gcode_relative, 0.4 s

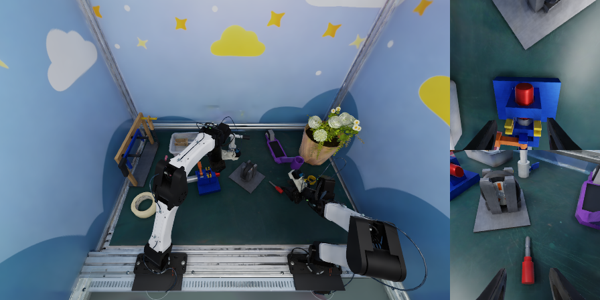R 307 -242 89, 68 56 -48, 64 -77 0, 44. L 388 90 131, 12 -4 -99, -96 -27 -11, 55. Camera -142 54 870, 65 0 -76, 0 -100 0

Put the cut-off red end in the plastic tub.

T1 G91 G1 X0.0 Y0.0 Z0.0 A0.0 B0.0 C0.0 S42.4
T2 G91 G1 X2.8 Y-3.4 Z-8.2 A0.2 B-0.1 C-0.6 S56.2
